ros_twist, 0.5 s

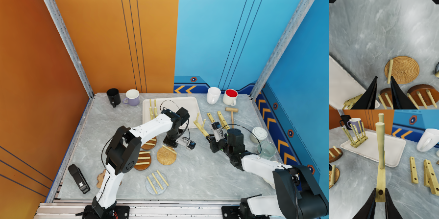R 347 -187 89, 74 42 -52, 49 -87 0, 18. L 314 -4 68, 3 -13 -99, -88 47 -9, 28. Camera -129 51 874, 65 0 -76, 0 -100 0

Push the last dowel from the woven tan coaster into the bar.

right_twist: {linear: {x: 0.000, y: 0.000, z: 0.000}, angular: {x: 0.00, y: 0.00, z: 0.00}}
right_gripper: {position: 0.000}
left_twist: {linear: {x: -0.006, y: 0.007, z: -0.011}, angular: {x: 0.13, y: -0.01, z: -0.06}}
left_gripper: {position: 0.028}
